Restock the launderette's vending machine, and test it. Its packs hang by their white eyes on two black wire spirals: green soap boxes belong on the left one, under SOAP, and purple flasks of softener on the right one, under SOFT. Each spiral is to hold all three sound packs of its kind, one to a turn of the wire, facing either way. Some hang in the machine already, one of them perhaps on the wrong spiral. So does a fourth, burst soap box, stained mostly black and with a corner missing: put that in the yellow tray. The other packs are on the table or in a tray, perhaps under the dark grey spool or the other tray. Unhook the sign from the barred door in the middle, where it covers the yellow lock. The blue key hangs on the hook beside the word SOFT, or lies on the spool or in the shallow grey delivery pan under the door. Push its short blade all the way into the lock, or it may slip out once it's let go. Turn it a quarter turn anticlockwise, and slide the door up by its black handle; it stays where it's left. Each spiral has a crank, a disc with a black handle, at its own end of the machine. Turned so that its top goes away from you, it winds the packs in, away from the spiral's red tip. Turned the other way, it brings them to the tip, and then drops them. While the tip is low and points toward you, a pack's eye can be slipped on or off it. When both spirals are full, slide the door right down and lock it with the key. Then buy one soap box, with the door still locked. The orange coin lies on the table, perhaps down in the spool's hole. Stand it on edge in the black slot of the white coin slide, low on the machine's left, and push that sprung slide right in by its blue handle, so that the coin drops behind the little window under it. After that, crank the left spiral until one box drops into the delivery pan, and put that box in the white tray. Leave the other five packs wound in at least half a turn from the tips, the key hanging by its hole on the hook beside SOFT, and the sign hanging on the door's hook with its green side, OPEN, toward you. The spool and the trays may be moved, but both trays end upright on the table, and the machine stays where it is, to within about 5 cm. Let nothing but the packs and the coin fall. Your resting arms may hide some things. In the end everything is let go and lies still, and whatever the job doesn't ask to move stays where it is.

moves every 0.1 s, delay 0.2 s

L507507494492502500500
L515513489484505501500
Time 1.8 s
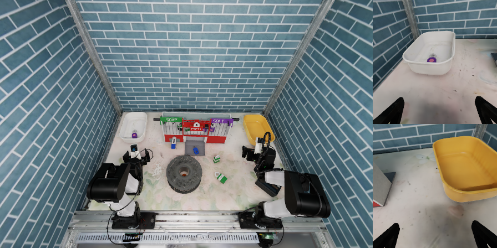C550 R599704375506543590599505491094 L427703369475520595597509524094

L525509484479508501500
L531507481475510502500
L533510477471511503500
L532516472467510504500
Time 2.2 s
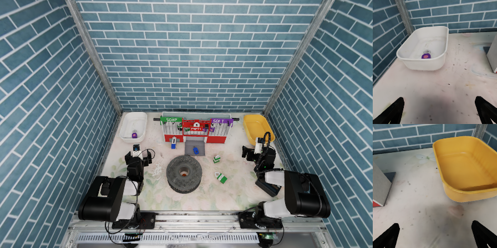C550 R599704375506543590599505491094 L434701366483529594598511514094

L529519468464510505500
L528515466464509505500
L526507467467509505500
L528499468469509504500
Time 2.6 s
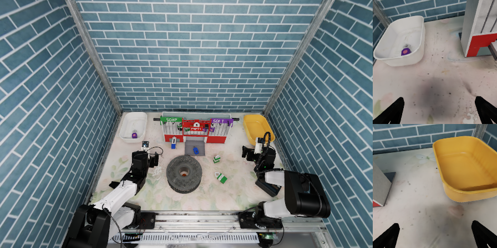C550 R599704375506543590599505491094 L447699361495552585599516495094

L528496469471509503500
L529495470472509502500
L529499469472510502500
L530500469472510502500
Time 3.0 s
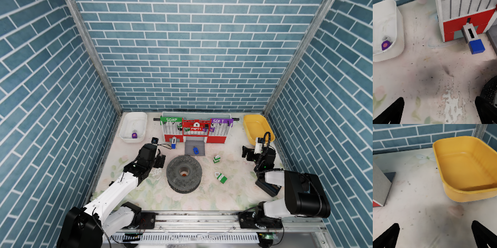C550 R599704375506543590599505491094 L459694355504571571596516479094

L531502470472510502500
L530504472474509502500
L519506477480506502500
L514508478482505502500
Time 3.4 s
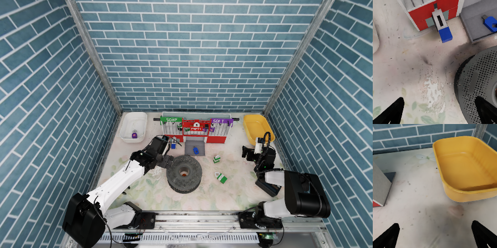C550 R599704375506543590599505491094 L471692350511585551592510463094

L512508481484504502500
L515506484486505502500
L514505486488504501500
L508503488491502501500
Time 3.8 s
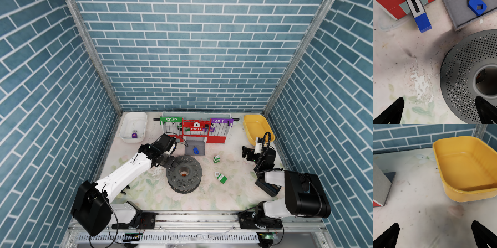C550 R599704375506543590599505491094 L476695345513592537589505455094

L506503490492501501500
L505502492493501501500
L506502493493502502500
L507502493494502502500
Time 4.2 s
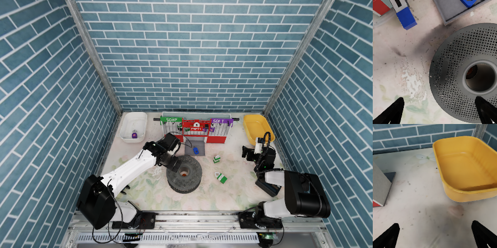C550 R599704375506543590599505491094 L480696344514594530588502452094

L507502493494502502500
L505502493494501502500
L502501494495500502500
L499500494496500502500
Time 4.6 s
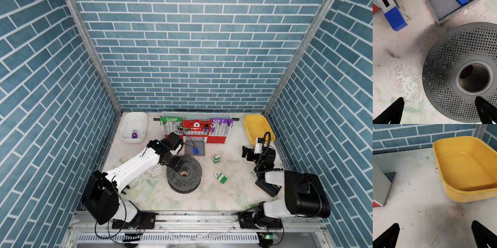C550 R599704375506543590599505491094 L482697343515595527586501450094

L498500494497499501500
L497500494497499502500
L497500495497499502500
L498499496
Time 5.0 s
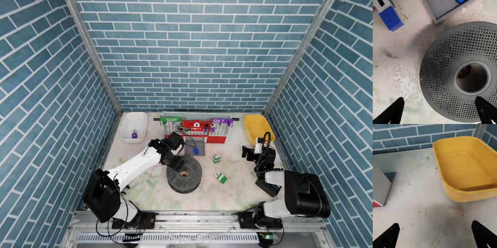C550 R599704375506543590599505491094 L483697343514596525586500449094

L499500497
L499501498
L499501499
hold
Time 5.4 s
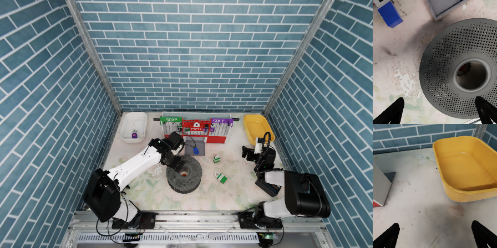C550 R599704375506543590599505491094 L483696342513596523586500450094

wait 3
L504510505502499499500
L507519508503499498500
L507520508503499498500
L505524506
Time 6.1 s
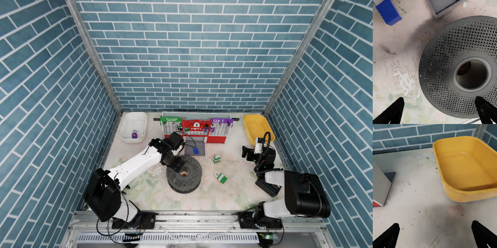C550 R599704375506543590599505491094 L483698342513596524587500450094

L504522506
L504522506
L502517504
L501515503
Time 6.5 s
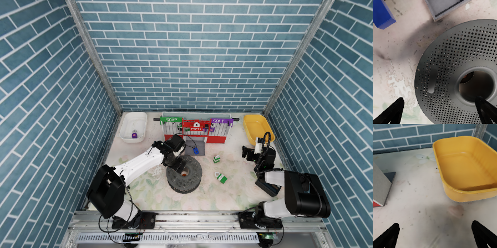C550 R599704375506543590599505491094 L484704344514596524587500451094

L500513501501500500500
L499515500
L498516499
L498516499499500501500
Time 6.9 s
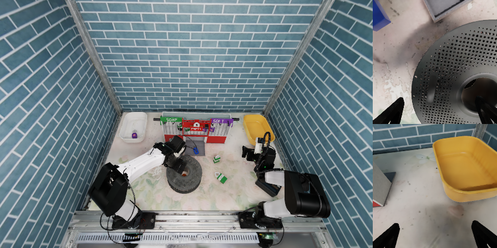C550 R599704375506543590599505491094 L485707344514596524587500451094

L498516499
L498513499
L498510498
L498507499
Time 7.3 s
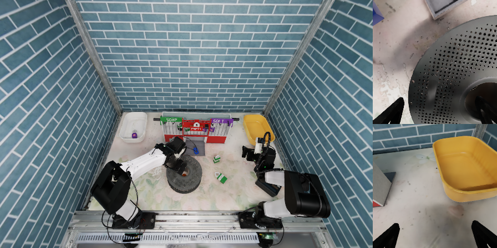C550 R599704375506543590599505491094 L485710344513596524587500451094

L498506499
L498506499
L498507498
L498506498
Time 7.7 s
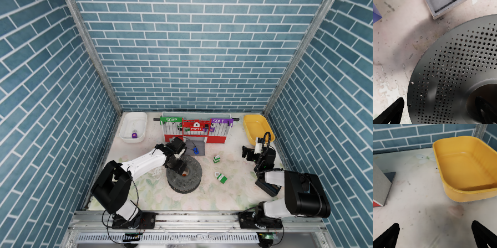C550 R599704375506543590599505491094 L485710345514596524587500451094

L499504499500500501460
L500501500500500501460
L500500501500500501460
L499500500500500501460
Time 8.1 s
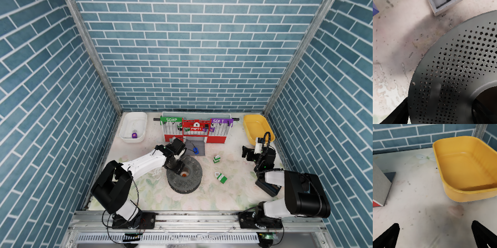C550 R599704375506543590599505491094 L485712344514596524587500451075

L499500500500500501460
L499500500500500501460
hold
hold
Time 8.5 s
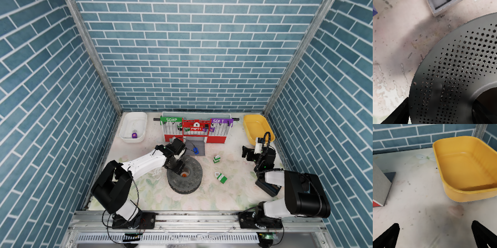C550 R599704375506543590599505491094 L485712344514596524587500451075

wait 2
R491495498501502499460 L496489497498500502490
R482491495501504497460 L493477494497500503490
R471484494503504497475 L494467494497500503490
R468478493504505497495 L498460497
R472478493504506498500 L502456500
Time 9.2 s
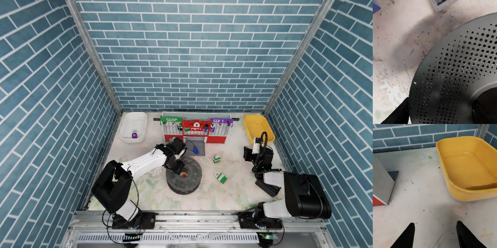C550 R592703374505542590600503493052 L483709343509598520587502451075

R473480493504507499500 L497461501502496496490
R473479495505507499500 L491467501503492496490
R472476497506507499500 L486470501504489496490
R483477500506507500500 L489474503504490495490
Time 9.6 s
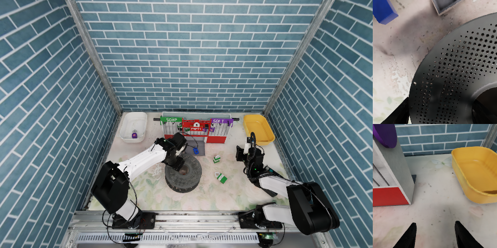C550 R579698371506539592600501494050 L482701343507598519588504452075

R483471503507507501500 L488475505505487494490
R479469503508506501500 L487476505505485494490
R469466502508504501500 L483477505506483494490
R476471502507504501500 L487479505505486495490
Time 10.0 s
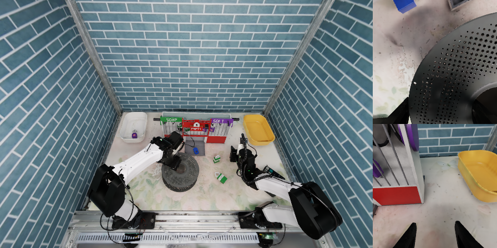C550 R571694370508536593600499492050 L477699343504598520592504462075

R478472502507505501500 L486481504505486495490
R476474501506505501500 L485483502504485495490
R468472500507504500500 L481482502504483495490
R476476501506504501500 L485482502505486495490
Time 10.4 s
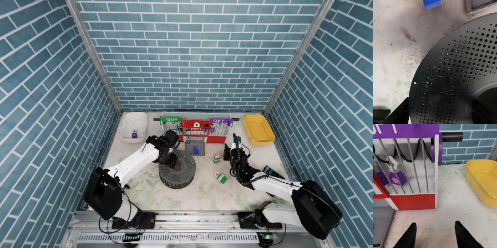C550 R560687369507531595600499494050 L472697344501598522597505474075

R478477501505505500500 L484484500504485496490
R476477500505505500500 L483485500504485496490
R467473499506504500500 L479485500504482496490
R474477499505503501500 L483486500504486496490
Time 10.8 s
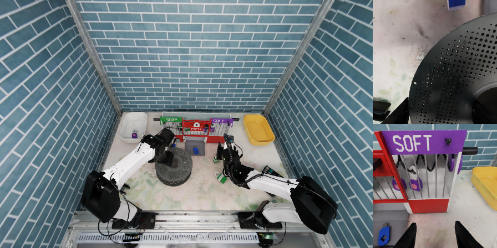C550 R550682369506526596600498494050 L467695344498597523599504488075

R477478499505504501500 L484486499504486497490
R475477499505504500500 L483487499503485497490
R466474499505504500500 L479486499504482497490
R473478499504503501500 L483486500504485497490
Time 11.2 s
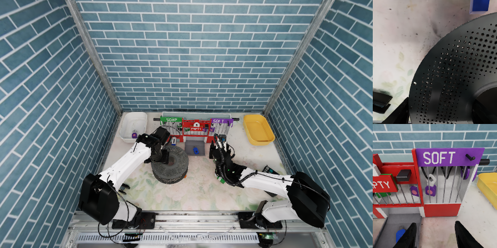C550 R540676368506522597600498495050 L462693345495597523600505501075

R476479499505504501500 L484485501505486496490
R475480498505503500500 L483485501505485496490
R466476498505502500500 L480484501505483496490
R470477498504501501500 L484484501505486497490
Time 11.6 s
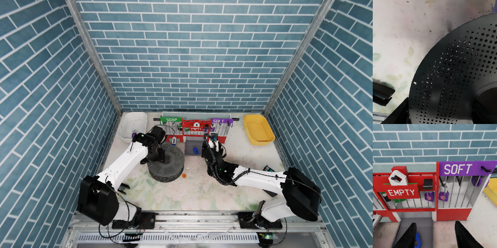C550 R530671367505518598600498495050 L456693345492597521599505515075

R473478506504502501500 L483483501506485497490
R473483514504502500500 L481482502506483497490
R470486518504501499500 L479481503506482497490
R480492526503500499500 L474479504507479498490
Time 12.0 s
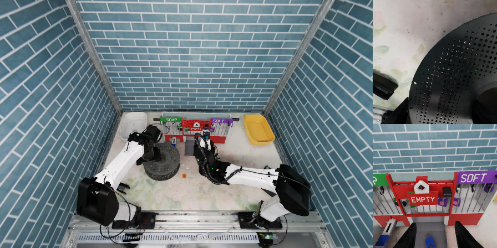C550 R518666369504514599600500497050 L449692344488597519595506531075

R492496533503501500500 L471478504507477498490
R498495527 L467478504507474498490
R499493519 L465478504507473499490
R495489507502499502500 L466478503507472499490
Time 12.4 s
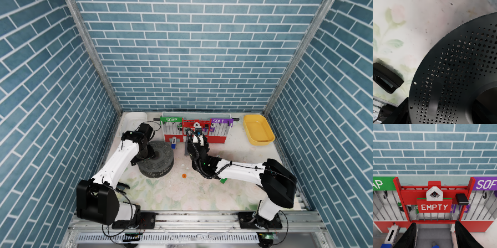C550 R515667376505514599600496495050 L441690345484597517587506549075

R493487504502499503500 L466479503506472499490
R493488504502499503500 L466481505506472499490
R494490503502499503500 L465483507506473499490
R496494502 L471497508507477500490
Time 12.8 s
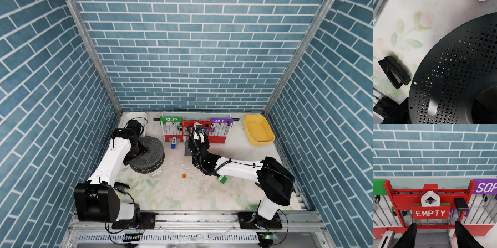C550 R515666378506513599600497495050 L430686346480597515570504571075

R497498501 L476510509507481500490
R498499501 L487522508507488500490
L493531508506492500490
L496533508506495500490
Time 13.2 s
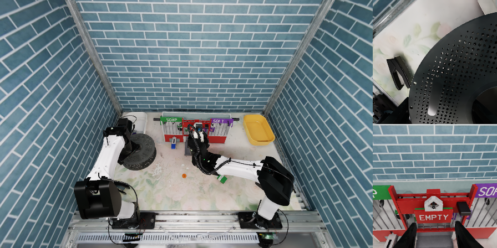C550 R514665378505512599600499496050 L423691347477597511555504584075

L497531511508497500490
L496519513509497500490
L496516512508497500490
L496513512507497500490
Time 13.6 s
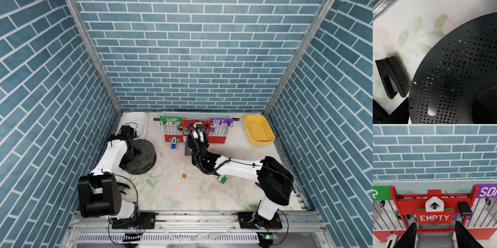C550 R514665378504512599600499496050 L423702346477597510554504584075

L497515509506498500490
L497511506505498500490
L498507505505498500490
L498505505505498500490
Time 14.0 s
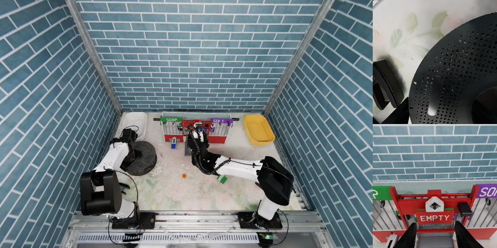C550 R514665378504512599600499496050 L423707346477597510553504584075

L498503505505498500490
L498504505504498500490
L498504505504498500490
L498503505504498500490
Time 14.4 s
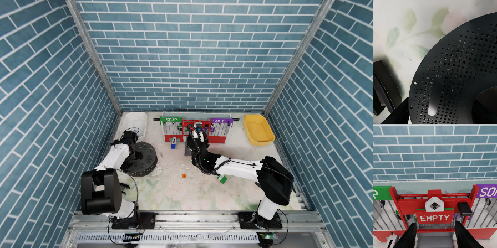C550 R514665378504512599600499496050 L423709346477597511553503584075

L498504504504498500490
L498505503503498500490
L498506501502498500490
L498505499
